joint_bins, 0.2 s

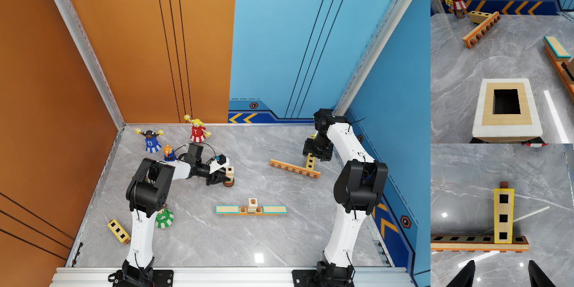R joints -5 122 112 -71 7 16, 445 -365 114, 14 -13 -98, -37 -93 7, 61. L joints -20 124 72 0 60 46, 388 7 54, -1 -92 -39, -100 0 2, 31. Camera -122 63 883, 64 0 -77, 0 -100 0

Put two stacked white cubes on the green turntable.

128 128 128 128 128 128 168 128 132 124 129 124 127 0
